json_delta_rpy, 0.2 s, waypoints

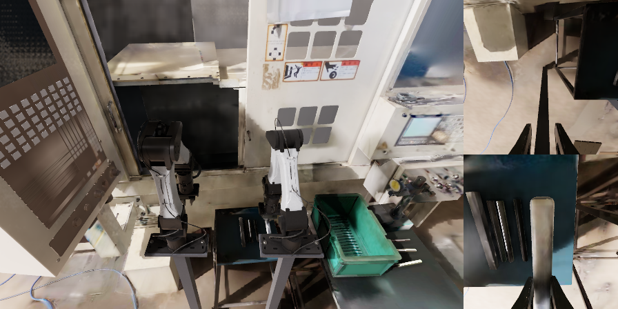R 236 -161 -15, 7 3 -100, 3 -100 -3, 18. L 222 201 118, 0 4 -100, 6 -100 -4, 26. Camera -410 1 890, 78 1 -62, 1 -100 0

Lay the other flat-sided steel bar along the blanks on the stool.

{"right": {"position": {"x": 3.6, "y": 8.5, "z": -21.5}, "rotation": {"roll": -1.6, "pitch": -1.1, "yaw": 1.1}, "grip": 0.00}, "left": {"position": {"x": 10.3, "y": -1.6, "z": 9.0}, "rotation": {"roll": -1.5, "pitch": -2.4, "yaw": 0.0}}}
